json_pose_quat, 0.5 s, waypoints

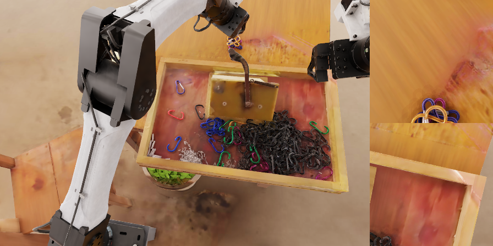R 397 -215 136, 39 10 -92, 23 -97 -1, 91. L 573 -9 62, 44 -37 -82, -64 -77 0, 46. Camera 62 7 558, 38 14 -91, 16 -98 -8
{"right": {"position": [0.397, -0.215, 0.136], "rotation": [0.028, -0.972, -0.113, -0.204], "gripper": 0.091}, "left": {"position": [0.573, -0.009, 0.062], "rotation": [0.102, 0.896, -0.325, 0.284], "gripper": 0.046}}

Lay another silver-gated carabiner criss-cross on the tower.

{"right": {"position": [0.397, -0.214, 0.140], "rotation": [0.028, -0.969, -0.118, -0.215], "gripper": 0.092}, "left": {"position": [0.568, -0.015, 0.036], "rotation": [0.102, 0.900, -0.326, 0.271], "gripper": 0.045}}
